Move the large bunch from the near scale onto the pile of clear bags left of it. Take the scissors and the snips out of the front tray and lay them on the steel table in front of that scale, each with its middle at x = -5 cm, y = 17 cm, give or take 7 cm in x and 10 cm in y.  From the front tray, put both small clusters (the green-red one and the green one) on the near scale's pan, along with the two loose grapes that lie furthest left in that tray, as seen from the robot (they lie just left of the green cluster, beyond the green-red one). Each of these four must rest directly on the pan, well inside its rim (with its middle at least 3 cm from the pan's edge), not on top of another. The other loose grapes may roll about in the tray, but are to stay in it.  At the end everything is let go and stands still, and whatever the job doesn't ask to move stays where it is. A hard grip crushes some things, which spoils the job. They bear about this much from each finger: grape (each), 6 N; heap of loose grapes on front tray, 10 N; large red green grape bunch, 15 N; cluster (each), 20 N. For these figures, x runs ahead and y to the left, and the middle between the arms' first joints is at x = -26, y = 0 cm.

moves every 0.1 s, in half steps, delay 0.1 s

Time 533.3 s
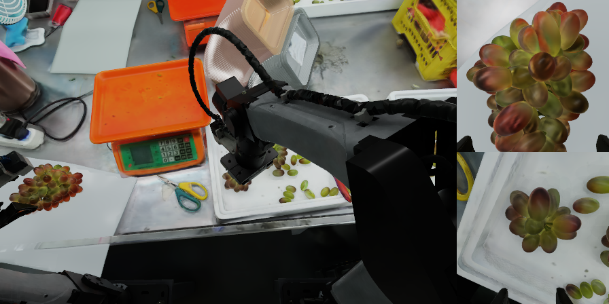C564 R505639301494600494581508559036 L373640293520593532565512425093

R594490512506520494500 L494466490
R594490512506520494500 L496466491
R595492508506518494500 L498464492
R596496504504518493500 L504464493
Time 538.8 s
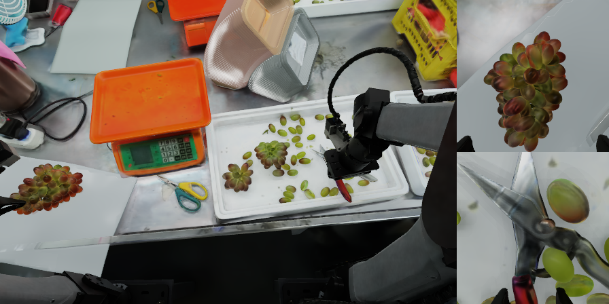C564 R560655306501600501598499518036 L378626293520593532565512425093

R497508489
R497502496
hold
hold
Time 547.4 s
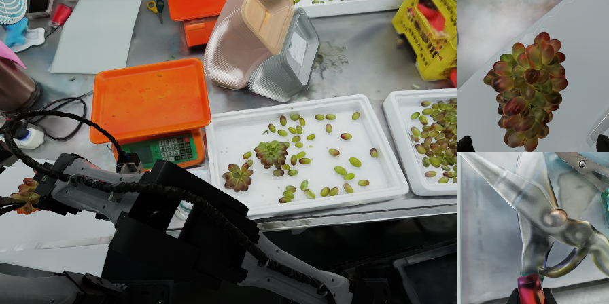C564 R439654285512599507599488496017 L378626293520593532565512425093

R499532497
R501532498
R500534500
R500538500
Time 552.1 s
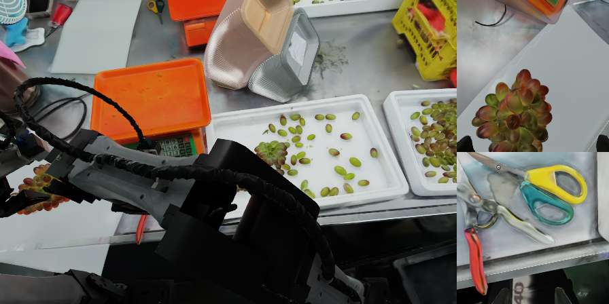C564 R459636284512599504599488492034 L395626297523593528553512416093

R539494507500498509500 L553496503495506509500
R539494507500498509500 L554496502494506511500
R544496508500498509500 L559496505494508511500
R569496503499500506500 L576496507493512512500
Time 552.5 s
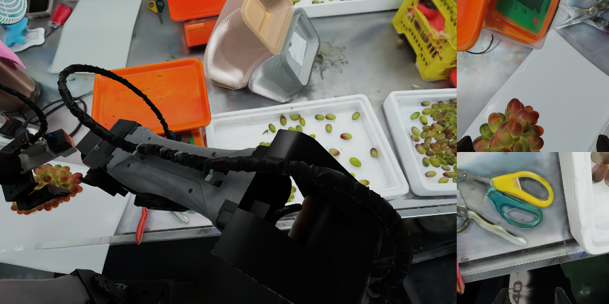C564 R469634285509599503599491489034 L406625300522594524546512412093

R546492507499498506500 L555496503497506510500
R544492508501498507500 L551496503497504510500
R549496506499496506500 L555498503496504512500
R572498500497498505500 L573498508495510513500
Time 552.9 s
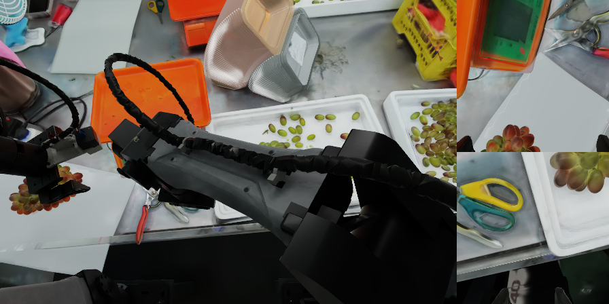C564 R479632286507600503599493486034 L415625302522595522539512409093

R549494506 L554496504497506510500
R548492508499496506500 L547496505497504510500
R552494505499496506500 L552498505496504512500
R572498500495496504500 L570498508497510514500
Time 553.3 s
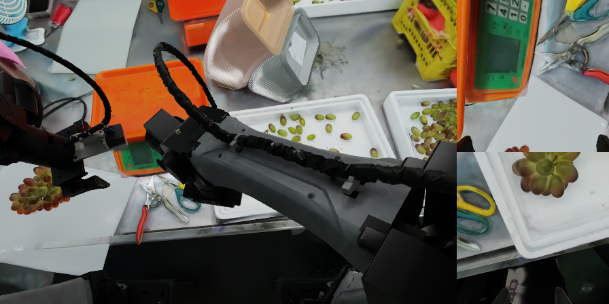C564 R491630286505600502598495483034 L428625304521596517530510405093

R553496503 L551496507499506511500
R550496504498494504500 L545494509501502512500
R558498502497494501500 L548492512501502512500
R576496498497496501500 L567490518501508514500
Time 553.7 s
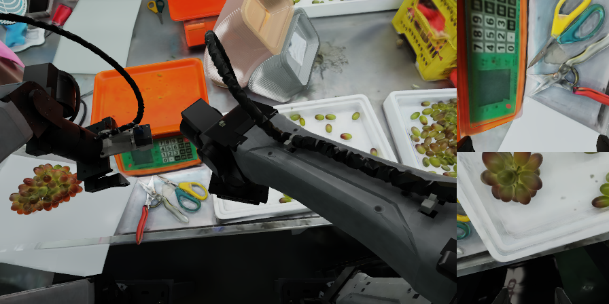C564 R502628287503600502598497480034 L439625305519597512522508403093

R556496501 L549490519503506511500
R556494498497494501500 L545492522501504510500
R562498499497494501500 L549496522499504511500
R579496497 L566496524500508513500
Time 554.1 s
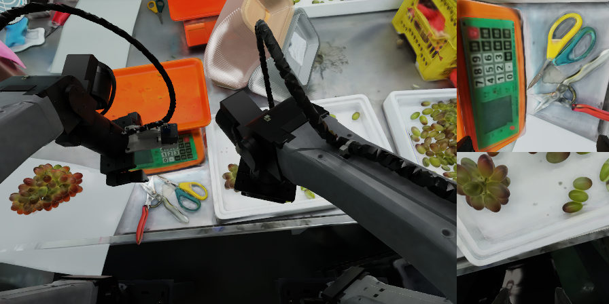C564 R511626288502600503597499477034 L449624307517598511515509401093

R558498497497494501500 L550496518499506511500
R554496497498492499500 L546496516501504512500
R560498498498492499500 L551494519501504512500
R578498499498494499500 L567494523500510513500
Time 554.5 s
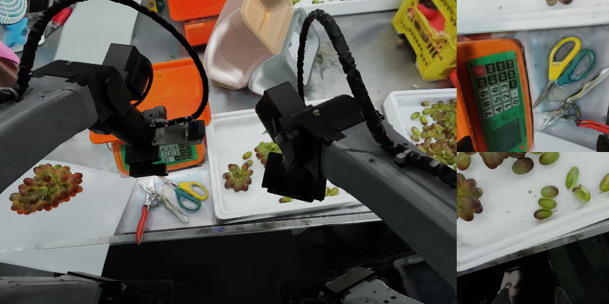C564 R524625288501600504596500473034 L461624310515599509506508401093

R557498499498492499500 L551496516500506509500
R555498500498490499500 L544496515499506511500
R559498500498488499500 L550496513498506512500
R578496503501492498500 L566494522498510512500
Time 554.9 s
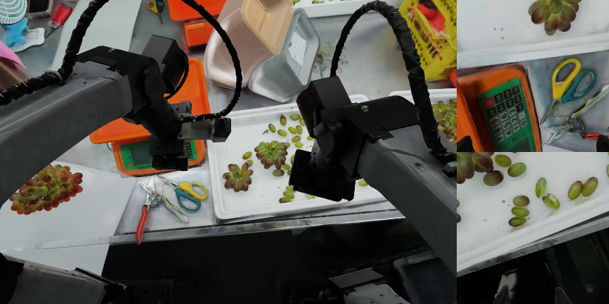C564 R534623288501600505596500470034 L471623312513599507499507400093

R556498501501490498500 L552496512499508511500
R554498502503488499500 L547498510499506511500
R560498503503488499500 L549498510498508512500
R579496506504494497500 L565496519498512512500
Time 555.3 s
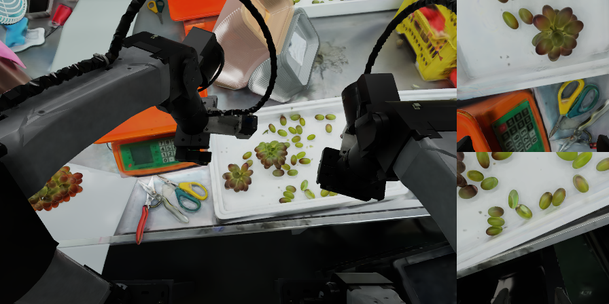C564 R546622288502600507595500468034 L482623315511599504491505401093

R553498506503490499500 L550498513499510511500
R552496512505488498500 L545504509498508512500
R561492517507488499500 L545510509497508514500
R582488521510492499500 L564516516497512514500
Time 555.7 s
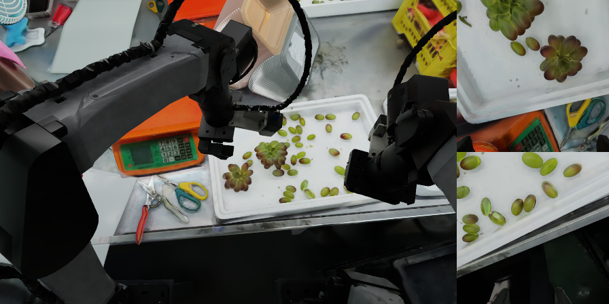C564 R558621286503600507594499465034 L494623318508600502483504402093

R559488525508490498500 L545514509498510512500
R552490530510488499500 L540524506498508512500
R550492529510488499500 L537532507498508512500
R562490529510492499500 L551542516501510512500
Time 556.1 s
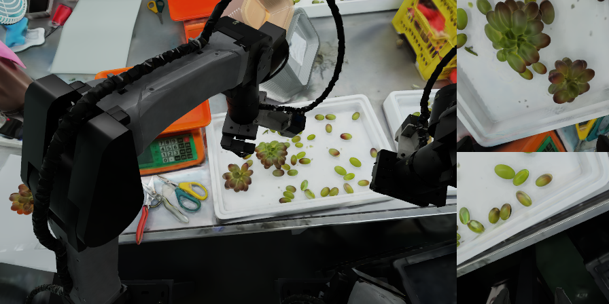C564 R568620286505599509593499463034 L504626321506600500476502403093

R548490528510492499500 L537536511501508512500
R536492531510490499500 L528536504499506511500
R528494529509490500500 L519530506501504510500
R530494528507492499500 L518530512502504508500
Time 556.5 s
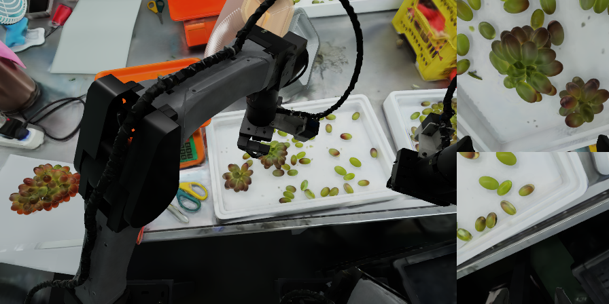C564 R574619286505599511593499462034 L511633322504600499471500404093

R530494528507492499500 L518532510502504508500
R524496527507492499500 L512526507502504508500
R515496526507492499500 L510520507503504506500
R511498526506492501500 L508516507503502506500
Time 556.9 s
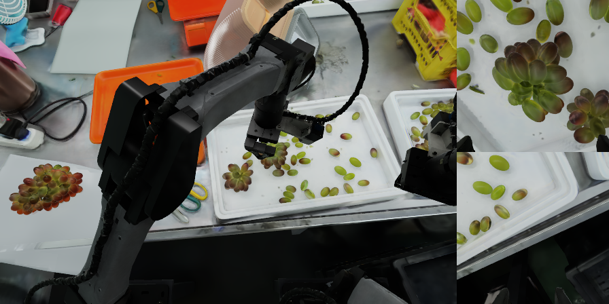C564 R577619287506599512593499462034 L514637322502600498470499405093

R509498525506492501500 L508516507503502506500
R509498525506494501500 L508518507503502506500
R509498525504494500500 L508518507503504506500
R506498522504496500500 L506516506503504506500
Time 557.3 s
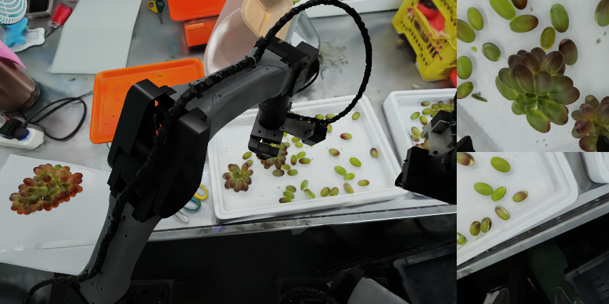C564 R577619288505599513593500464034 L517639323502600498468499405093

R504498514 L502510505503502506500
R501498507 L498508504503502506500
L495504504503502506500
L495504504503500506500
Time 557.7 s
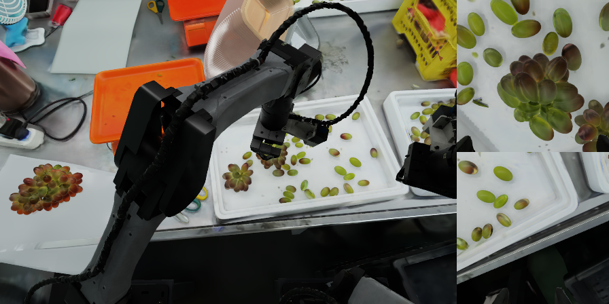C564 R578618290505599515594500465034 L518640323502600498468499405093

L495504504503500506500
L495506502502502505500
L493506501
L496504500
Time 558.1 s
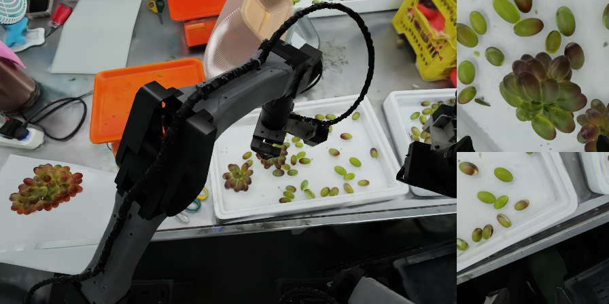C564 R578618290505599515594500465034 L517640324501600499468499405093

hold
hold
hold
hold
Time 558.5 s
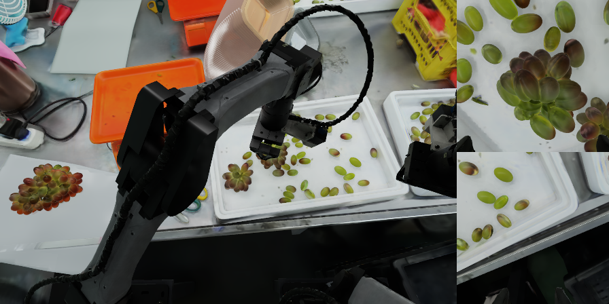C564 R578618290505599515594500465034 L517641324499600499467499405093

hold
L507512492
L512524486
L513544484
L510560485500500500500
L506550494
L504548502
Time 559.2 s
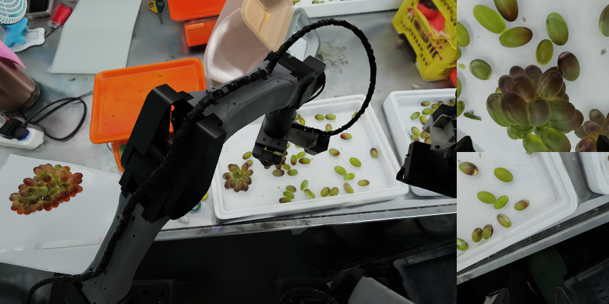C564 R578618290505599515594500465034 L518646321499600498465498406093

L502542505
L500542504
L499540502
L499534502
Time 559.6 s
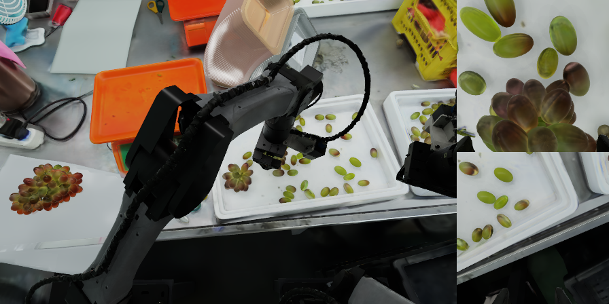C564 R578618290505599515594500465034 L519652321499600499465499406093

L499530502
L497528501
L496530500
L496532498
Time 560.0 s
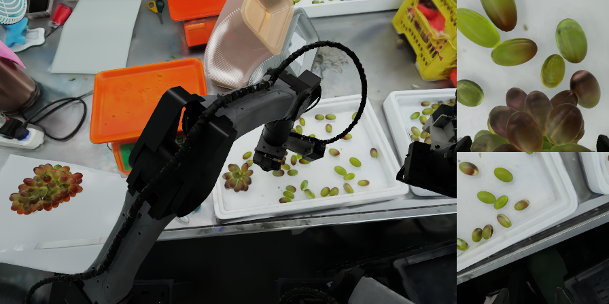C564 R578618290505599515594500465034 L519654322500600499465499406093

L496526500
L496520498
L496514498
L495512497
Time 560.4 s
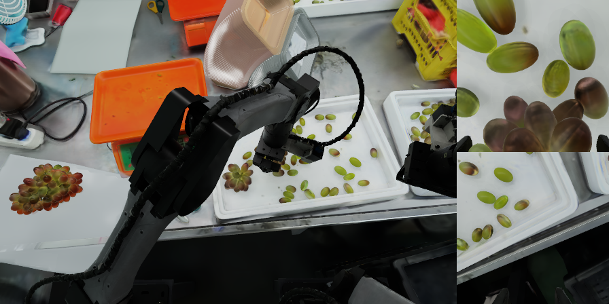C564 R578618290505599515594500465034 L519656322500600499465499406093

L495510497
L493510496
L495506497
L497504501
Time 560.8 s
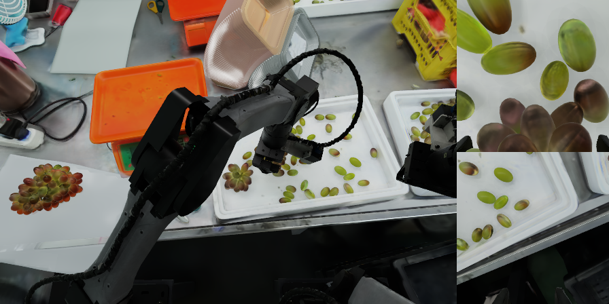C564 R578618290505599515594500465034 L519658321499600499465499406093

hold
L501498503
hold
hold
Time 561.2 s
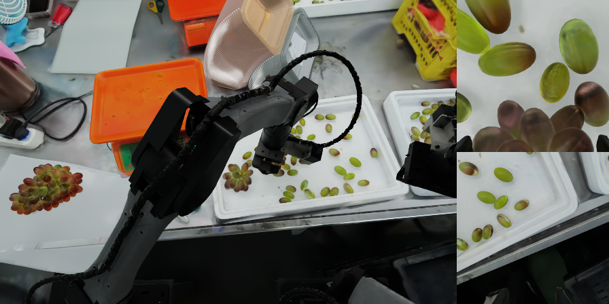C564 R578618290505599515594500465034 L519658321500600499466499406093

hold
L500498500499500502471
L500498500499500502471
L500498500500500500484
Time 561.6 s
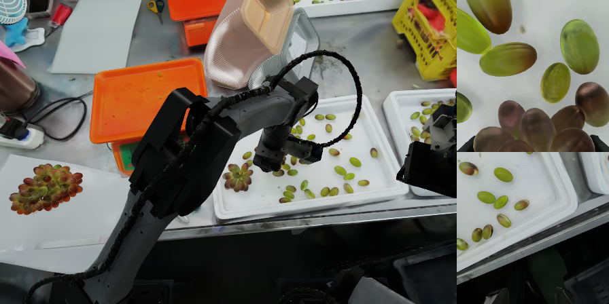C564 R578618290505599515594500465034 L519658321500600499466499406068

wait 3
L498480499
L499460497
L493426501
L488394505
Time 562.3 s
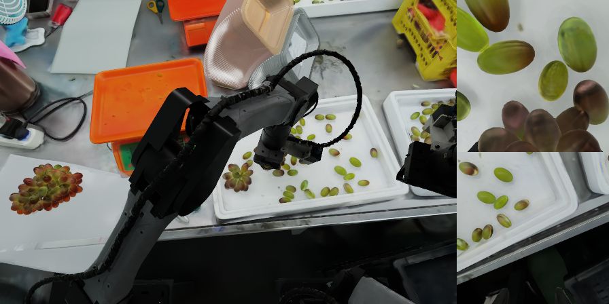C564 R578618290505599515594500465034 L518658321498600498466498406067

L479356514
L471324521507500492500
L475350521507500492500
L457352525507500492500
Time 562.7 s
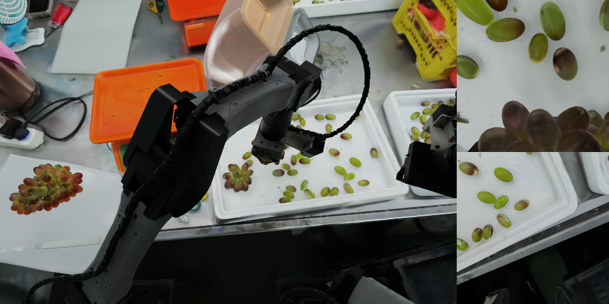C564 R578618290505599515594500465034 L515641322498600498468497405067

L442364519
L422388519501500498500
L413402526
L410418528506500494500
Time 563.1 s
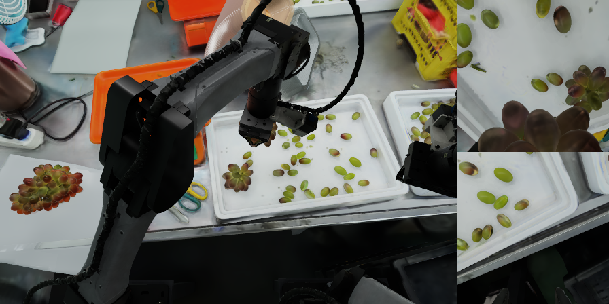C564 R578618290505599515594500465034 L506629326497600497471496404067

L438438519506502494500
L437456516505504496500
L435468519505504496500
L421470523505504496500
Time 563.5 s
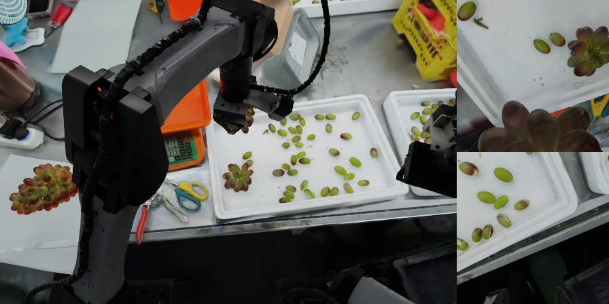C564 R578618290505599515594500465034 L495626329497600495473495404067

L438464526508502493500
L437460532511502492500
L437462532513504493500
L427464534513504493500
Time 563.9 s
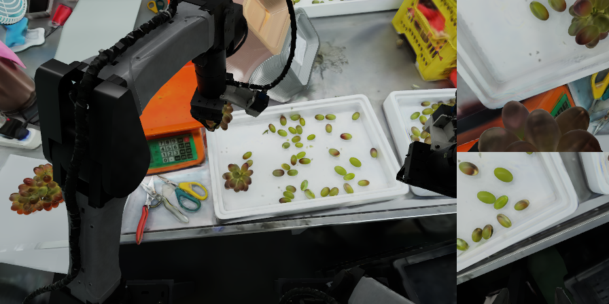C564 R578618290505599515594500465034 L483626333497600494475493403067

L442466528511504492500
L435466531513502493500
L435466533513504493500
L426466533512504495500
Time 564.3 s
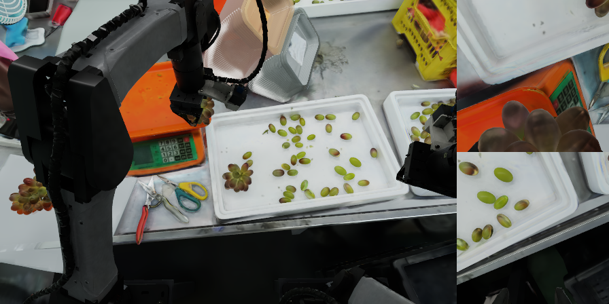C564 R578618290505599515594500465034 L472626337498600494477493403067

L439464529512504495500
L438464530512504495500
L437466532512504495500
L425466537512504495500
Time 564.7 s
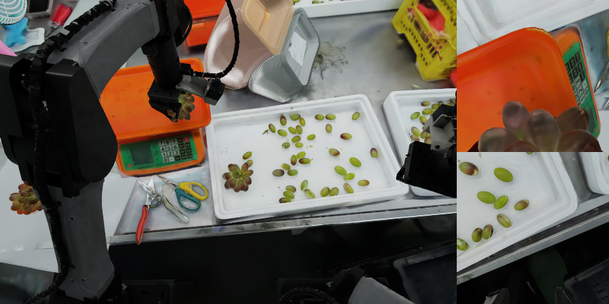C564 R578618290505599515594500465034 L462626340499600494479494402067

L439468533511502497500
L435474531508502498500
L435484528504504497500
L425492530
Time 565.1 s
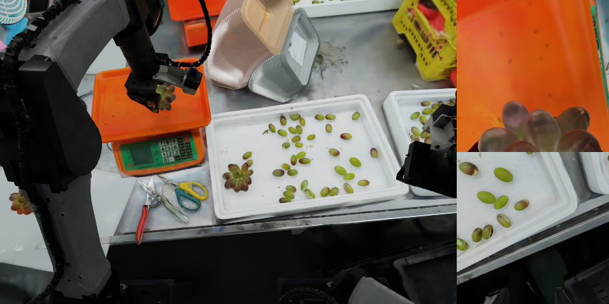C564 R578618290505599515594500465034 L451623345500600498481498402067

L440496522
L434498521501502498500
L434496521
L428494527501502498500
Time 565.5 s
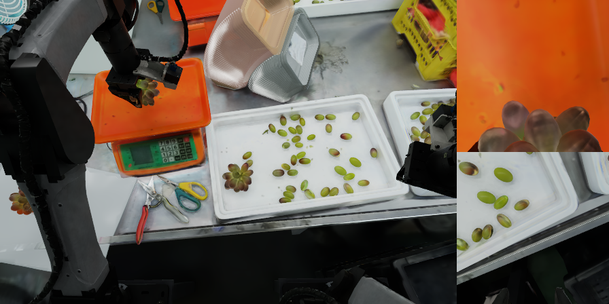C564 R578618290505599515594500465034 L440624349500600498483498402067

L441494521
L449508514
L463516505
L468520508
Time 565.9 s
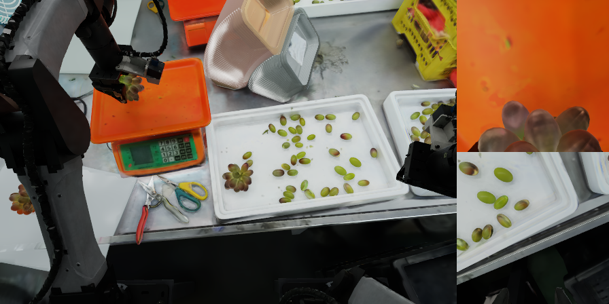C564 R578618290505599515594500465034 L430625353500600499484499401067

L473518513
L475510514504502500500
L481506515507502499500
L487506516507502499500
